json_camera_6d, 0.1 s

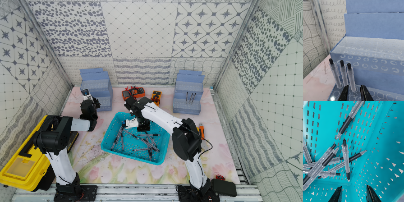R -40 153 871, 5 52 85, -6 -85 52, 33. L -401 -24 976, -37 -63 68, 93 -25 27, 18. Camera 888, 1 -63 -78
{"right": {"position": [-0.040, 0.153, 0.871], "rotation": [-0.997, 0.082, 0.012, -0.064, -0.850, 0.522], "gripper": 0.033}, "left": {"position": [-0.401, -0.024, 0.976], "rotation": [-0.003, -0.735, -0.678, 0.929, -0.253, 0.270], "gripper": 0.018}}

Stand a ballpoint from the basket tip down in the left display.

{"right": {"position": [-0.027, 0.151, 0.859], "rotation": [-0.997, -0.029, 0.070, 0.062, -0.841, 0.538], "gripper": 0.033}, "left": {"position": [-0.401, -0.024, 0.976], "rotation": [-0.002, -0.735, -0.678, 0.929, -0.253, 0.270], "gripper": 0.017}}
